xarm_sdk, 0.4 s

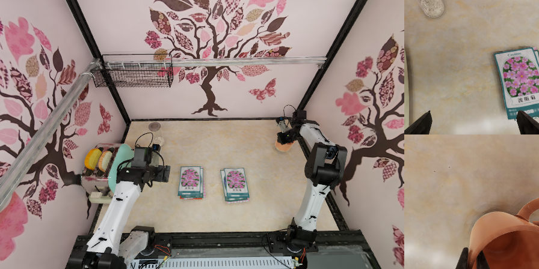R 496 -378 82, 40 13 -91, 31 -95 0, 10. L 268 270 166, 55 -10 -83, -18 -98 1, 91. Camera -129 73 881, 65 -1 -76, -2 -100 -1
right.set_servo_cartesian([496.2, -378.2, 82.3, -180.0, -24.7, 17.8])
right.set_gripper_position(91)
left.set_servo_cartesian([268.4, 269.6, 166.0, 179.6, -34.1, -10.1])
left.set_gripper_position(824)

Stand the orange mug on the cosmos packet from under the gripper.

right.set_servo_cartesian([491.9, -372.1, 100.4, -179.6, -24.2, 17.6])
right.set_gripper_position(0)
left.set_servo_cartesian([268.4, 269.6, 166.0, 179.6, -34.1, -10.0])
left.set_gripper_position(833)
